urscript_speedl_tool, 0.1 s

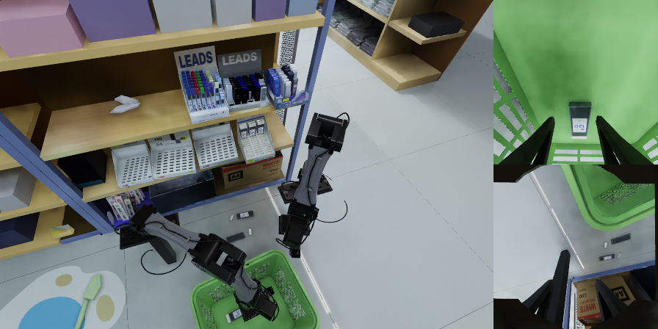R 173 911 393, 0 99 16, -100 -1 5, 64. L -5 1159 168, -9 100 -3, 42 1 -91, 60. Camera 1191, 0 79 62, 100 0 0

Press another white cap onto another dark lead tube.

speedl(in_tool([0.000, 0.000, 0.000, 0.00, 0.00, 0.00]), a=5) # right
rq_move(77) # right
speedl(in_tool([-0.026, -0.008, -0.239, 0.04, -0.06, 0.00]), a=5) # left
rq_move(88) # left
